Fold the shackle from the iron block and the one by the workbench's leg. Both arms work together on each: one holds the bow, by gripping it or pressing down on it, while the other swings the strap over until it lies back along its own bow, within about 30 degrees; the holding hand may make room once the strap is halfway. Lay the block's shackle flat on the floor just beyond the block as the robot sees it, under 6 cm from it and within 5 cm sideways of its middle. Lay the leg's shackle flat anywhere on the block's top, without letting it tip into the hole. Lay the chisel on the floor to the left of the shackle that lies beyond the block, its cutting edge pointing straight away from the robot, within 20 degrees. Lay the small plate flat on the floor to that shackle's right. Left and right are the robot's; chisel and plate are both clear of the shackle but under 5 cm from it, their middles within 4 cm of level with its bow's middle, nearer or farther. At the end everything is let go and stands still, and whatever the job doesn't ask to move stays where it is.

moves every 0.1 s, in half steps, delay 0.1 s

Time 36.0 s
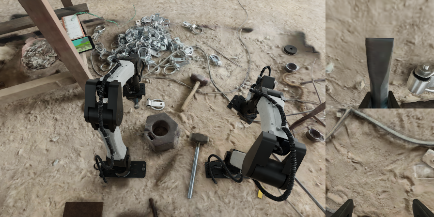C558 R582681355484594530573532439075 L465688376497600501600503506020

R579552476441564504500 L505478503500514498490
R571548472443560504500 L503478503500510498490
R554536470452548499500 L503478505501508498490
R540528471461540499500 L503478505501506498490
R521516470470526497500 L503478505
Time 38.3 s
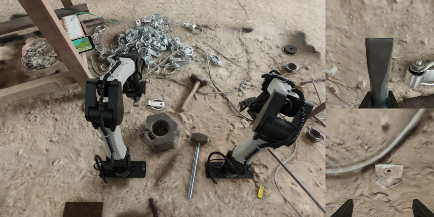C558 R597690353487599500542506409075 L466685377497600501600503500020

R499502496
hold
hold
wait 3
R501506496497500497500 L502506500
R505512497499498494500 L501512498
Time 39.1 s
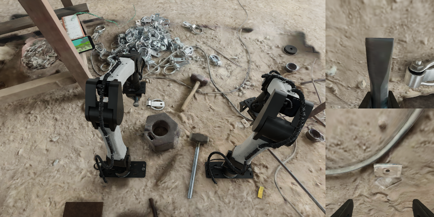C558 R597690353487599500541505409075 L466685377498600501600502500020

R505514497498498492500 L501514498
R505520497500496492500 L501520498
R507524496500496490500 L503526495
R508526498501496489500 L503530495
R509524504505496486500 L503534497
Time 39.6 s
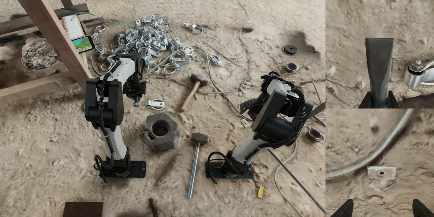C558 R598692351491600497541501409075 L466686376498600500600502500020

R510526508507496486500 L502534500
R509522510507496486500 L500534502
R507522513507496488500 L500536502
R505522513508496490500 L501538504
R505522511507496494500 L501536504
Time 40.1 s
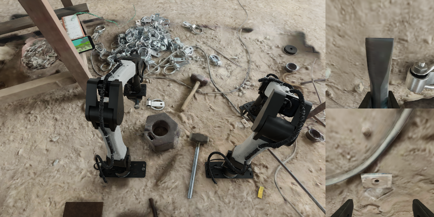C558 R599696350496600496542498409075 L466689376498600501600502499020

R503524512507496494500 L500540502
R503524512507496494500 L500542502
R500528510505496497500 L500542500
R500530510505496497500 L500542500
R500530510505496497500 L500542500
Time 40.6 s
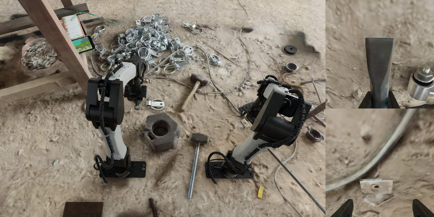C558 R600698351497600497542499409075 L466692376498600501600502499020

R500528508505496497500 L500542502
R500528510505496497500 L500542502
R500528510505496497500 L500542502
R500528510505496497500 L500540500
R500530508503496497500 L500542498
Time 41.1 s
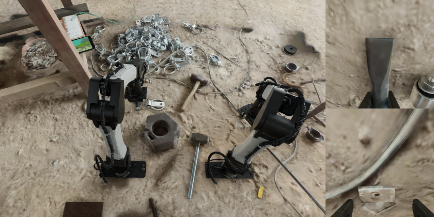C558 R600701351497600497542499409075 L466695376498600501600502499020

R500530508505496497500 L500542498
R500528508505496497500 L500542498
R500500500500500500500 L500500500500500500490
hold
R501498504
R499500504
R500504506
R500510506
R500512506504498499500
R500518508
R498524509
R498524509
R499530511
R498536509504496499500
R500500500500500500500
hold
R500500502
R499500504
R498510509504496499485 L500502502502500500515
R497522513508494498485 L500500502502500500515
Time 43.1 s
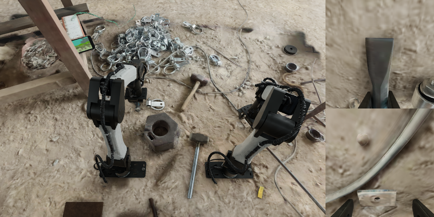C558 R600702351497600497542499409067 L466696376498600501600502499021

R497522513508494498482 L500502502500500500513
R499520511508494498489
R498518507504494499495
R497518505 L500502498
R497518505 L499504496
